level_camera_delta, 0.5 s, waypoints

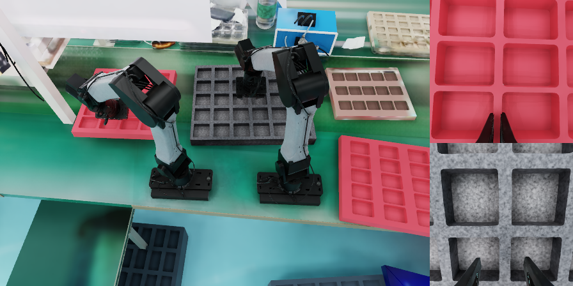R 91 848 737, -1 97 25, 100 1 -2, 50. L -353 807 647, 4 87 49, 100 0 -7, 9. Camera 899, -3 84 54, 100 4 0

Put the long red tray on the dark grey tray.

R556461454495497503501 L500500500500500500491
